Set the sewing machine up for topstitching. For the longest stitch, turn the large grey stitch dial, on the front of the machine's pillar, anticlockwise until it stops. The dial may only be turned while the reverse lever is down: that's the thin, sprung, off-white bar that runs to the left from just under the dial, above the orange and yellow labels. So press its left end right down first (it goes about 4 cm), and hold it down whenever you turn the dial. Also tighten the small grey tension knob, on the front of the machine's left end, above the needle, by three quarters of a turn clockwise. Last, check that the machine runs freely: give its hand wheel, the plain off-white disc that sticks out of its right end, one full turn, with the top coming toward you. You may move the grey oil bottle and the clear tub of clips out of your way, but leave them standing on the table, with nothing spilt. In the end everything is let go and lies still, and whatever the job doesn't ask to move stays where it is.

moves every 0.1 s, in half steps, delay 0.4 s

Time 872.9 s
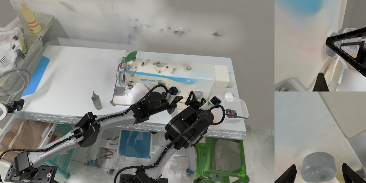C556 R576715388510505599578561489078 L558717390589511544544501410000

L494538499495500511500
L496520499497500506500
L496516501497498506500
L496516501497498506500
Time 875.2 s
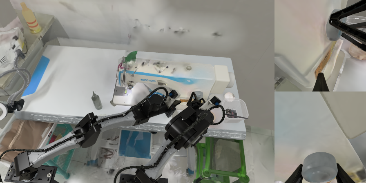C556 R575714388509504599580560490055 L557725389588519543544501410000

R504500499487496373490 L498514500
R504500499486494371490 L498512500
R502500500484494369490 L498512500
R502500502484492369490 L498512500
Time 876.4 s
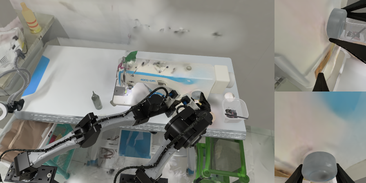C556 R577714388512505599567426496060 L557725389588519543544501410000

L498514500
R502502502504500546500 L498512500
R502502502508502590500 L498512500
R500502502513504625500 L498512500
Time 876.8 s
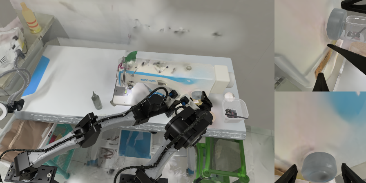C556 R577714388510505599564423497076 L557725389588519543544501410000

R498502502514504645500 L498512500
R498504500515506655500 L498512500
R500504500516506661500 L498512500
R500504498516506663500 L498512500
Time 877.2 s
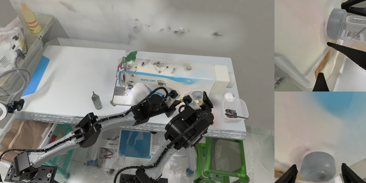C556 R578714388510505599582444494076 L557725389588519543544501410000

R498504498516506665500 L498512500
R498504498512504621500 L498512500
R498504500507504578500 L498512500
R498504500504502542470 L498512500
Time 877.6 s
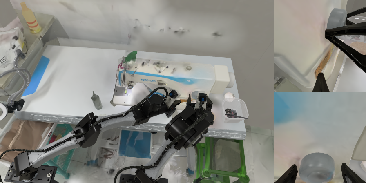C556 R577714388510504599599513490076 L557725389588519543544501410000

R500504498501502522470 L498512500
R500502498502502512484 L498512500
R500502498501502508491 L498512500
R500502498501502506491 L498512500
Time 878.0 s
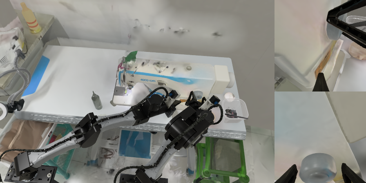C556 R576714388510504599582557489062 L557725389588519543544501410000

R500502498501502504491 L498512500
R500502498497500466490 L498512500
R500502498493498430490 L498512500
R500502500490498398490 L498512500
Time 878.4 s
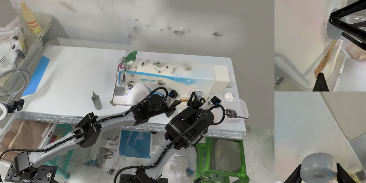C556 R576714389509504599578561490057 L557725389588519543544501410000

R500502500488496379490 L498514500
R500502500486496371490 L498512500
R502504500486496367490 L498512500
R502504500484496365490 L498512500
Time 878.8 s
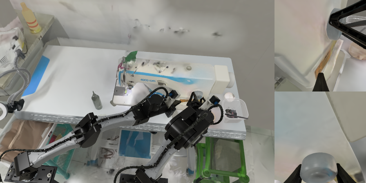C556 R576714388510504599592539489056 L557725389588519543544501410000

R502504500483494357490 L498512500
R502502500482494335490 L498512500
R502500502481494317490 L498512500
R502498502484496337490 L498512500
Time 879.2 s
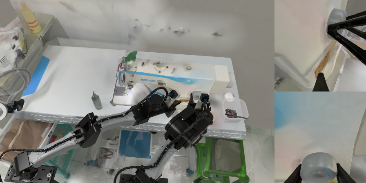C556 R576714388510504599599501490056 L557725389588519543544501410000

R503496504487496357490 L498512500
R501494504490496378524 L498512500
R499492504492496400525 L498512500
R499492504497496436517 L498514500
